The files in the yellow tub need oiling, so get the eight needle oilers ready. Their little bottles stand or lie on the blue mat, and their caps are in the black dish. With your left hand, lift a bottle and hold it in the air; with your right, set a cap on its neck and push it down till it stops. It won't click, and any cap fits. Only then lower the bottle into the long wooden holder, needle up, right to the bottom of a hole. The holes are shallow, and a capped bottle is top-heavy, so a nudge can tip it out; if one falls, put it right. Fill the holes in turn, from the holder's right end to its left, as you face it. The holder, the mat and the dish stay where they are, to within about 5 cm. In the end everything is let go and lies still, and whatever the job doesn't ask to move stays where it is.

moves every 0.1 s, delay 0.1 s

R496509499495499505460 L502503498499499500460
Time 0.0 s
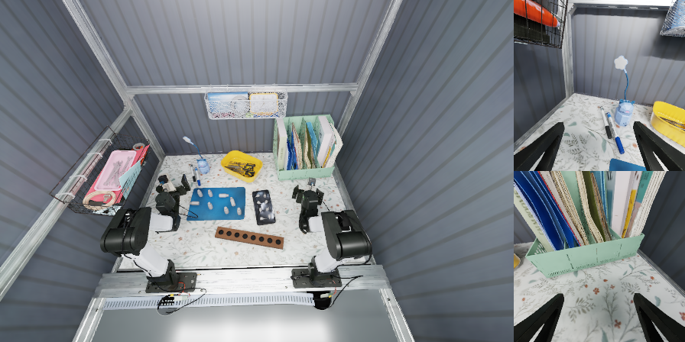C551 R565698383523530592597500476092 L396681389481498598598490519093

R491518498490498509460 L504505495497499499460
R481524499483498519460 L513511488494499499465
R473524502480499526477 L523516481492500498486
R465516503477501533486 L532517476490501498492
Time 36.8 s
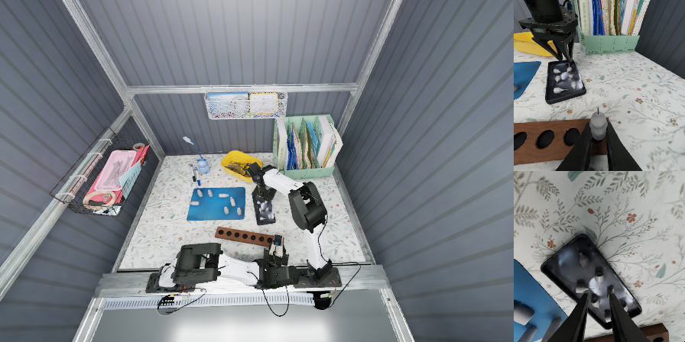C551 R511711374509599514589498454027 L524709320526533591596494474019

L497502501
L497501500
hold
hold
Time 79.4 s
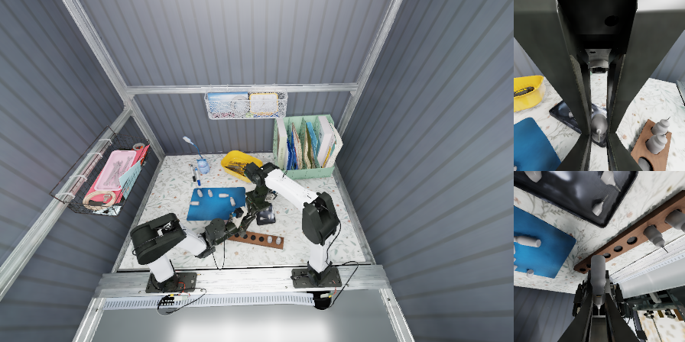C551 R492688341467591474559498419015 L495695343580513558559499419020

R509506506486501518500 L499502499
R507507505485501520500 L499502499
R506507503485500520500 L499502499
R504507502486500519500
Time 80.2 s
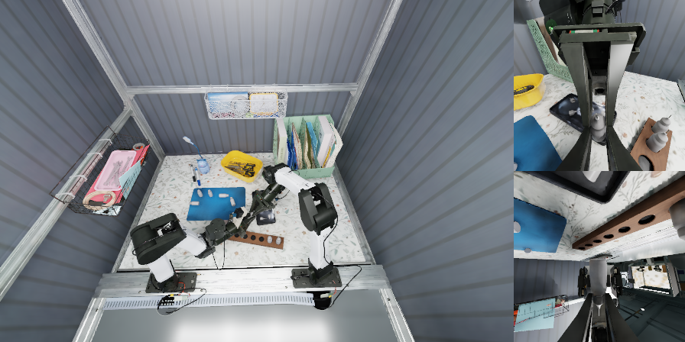C551 R492690341435559452558497418015 L495696343580514558559499419020

R503504499498499503500 L500497500
R503503499 L501497501
R503504499 L500498500
R503504499 L500497500
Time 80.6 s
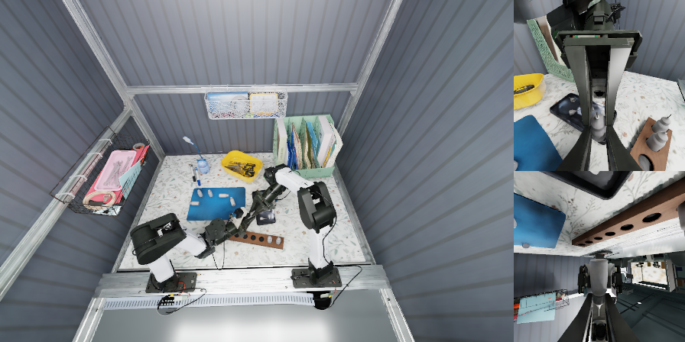C551 R492690341432555451558498419015 L495696343580514558559499419020

R503504499 L500498501
R503504499 L501498501
R503504499 L501498501
R503504499 L501498500
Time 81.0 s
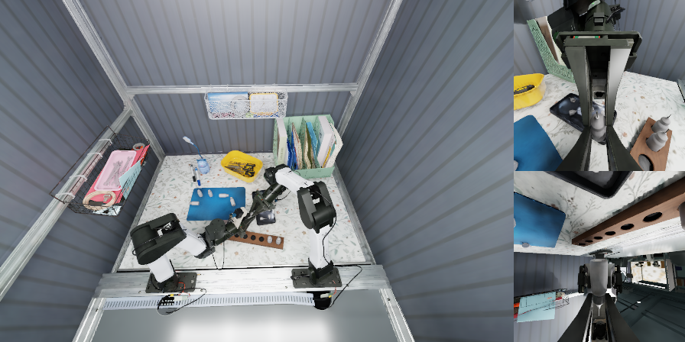C551 R492690341432554450558498419015 L495696343580514558559499419020

R503503499 L501498500
R503503499 L501498501
R502503499 L500498501
R502503500 L500498501
R502503500 L501498500
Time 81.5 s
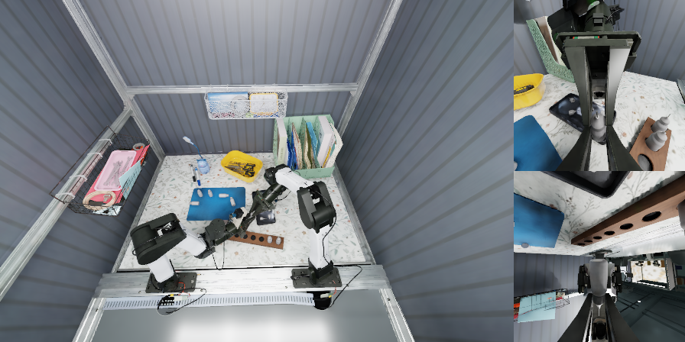C551 R492690341432553450558498419015 L495696342580514558559499419020

R502503500 L501498500
R502503500
R502503500
R501503500 L500498501
R501503500
R501502500 L501498501
R501502501501500499514 L501498500
R501502501501500499513 L501498500
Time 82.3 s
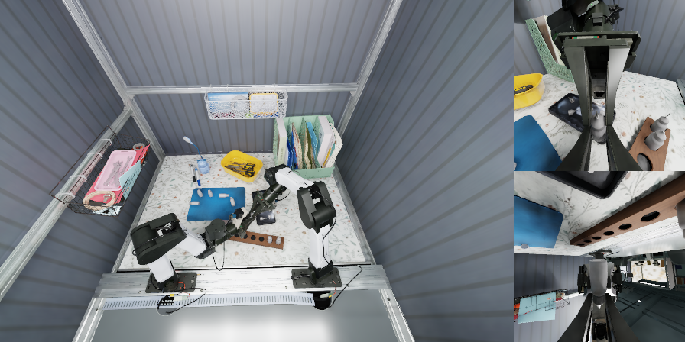C551 R493691341433554450558497419016 L495696342580514558558499419020

R500501501501500500509 L500498501
R495497499 L501497501
R493494498499500504500 L501499500
R492492498499500505500
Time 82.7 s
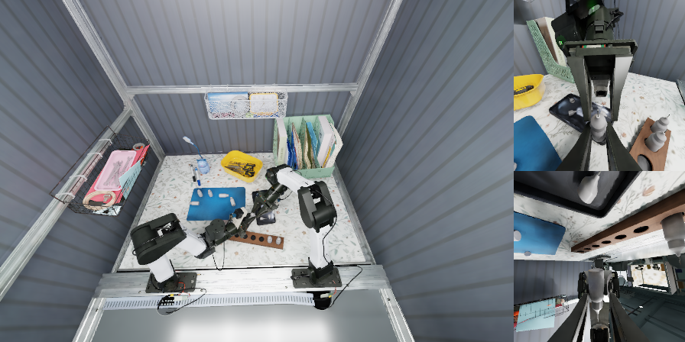C551 R495693342436559451558496419027 L495695342580514558559499419020

R497489498500498505500
R503486499502495505500
R507487504513487508500 L498502502499498501500
R511488510523480510500 L497506504497496502500
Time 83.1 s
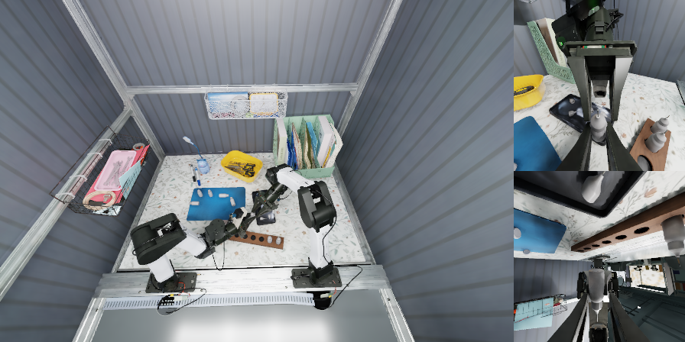C551 R496693342436559450561499421027 L495695342580512558559499419020

R510493513532474512500 L495515502492491505500
R508497515537471513500 L494524499487487507500
R507500513538468513500 L494532490482483510500
R504501514539467514500 L493539484479480512500
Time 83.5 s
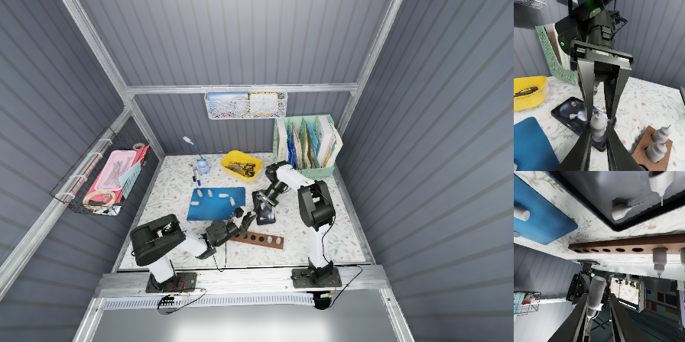C551 R498694345443567452577523441027 L496693342577511563563496423020

R501500516540466514500 L493541480480479513500
R499499515541465514500 L491541481481477515500
R497498513541463514500 L490540484484475515500
R497498512540462513500 L489537486487474515500
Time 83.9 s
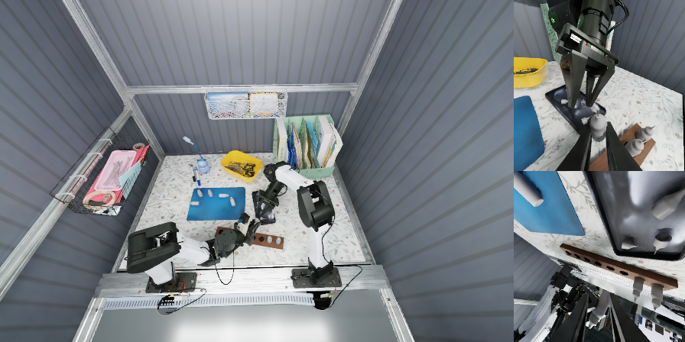C551 R500699347452577458588543479027 L501696334568522570573487433020

R497496512540462513500 L486536488491472515500
R497495513540461513500 L483539490495471517500
R497494513540461512500 L482543491498473518500
R496494514540460511500 L481542490501475518500
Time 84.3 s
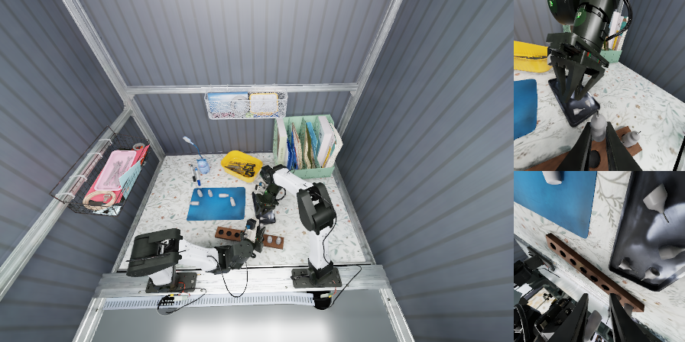C551 R501704348460586467583549526027 L506697328553527580585482450020

R496493515539459510500 L483539490503480516500
R497493516539459509500 L486536490503485515500
R498493517538458508500 L485534494502491515500
R499493518538458507500 L484531498501496515500
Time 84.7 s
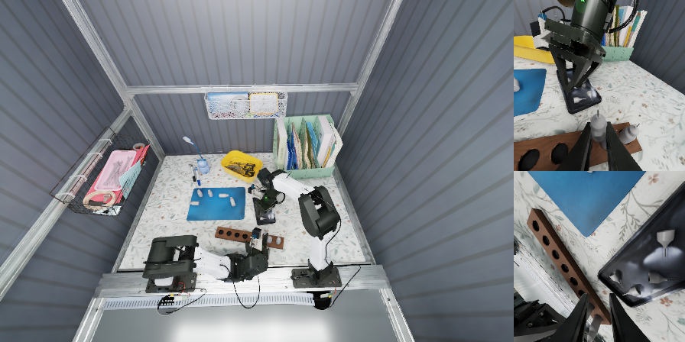C551 R503708348467592479562538569027 L508703324540528587592484463020

R499492519536459506500 L482527500501497515500
R500492518535460505500 L483524500501498515500
R500491516530466504500 L483523501501498515500
R499491513526471504500 L482523501500498514500
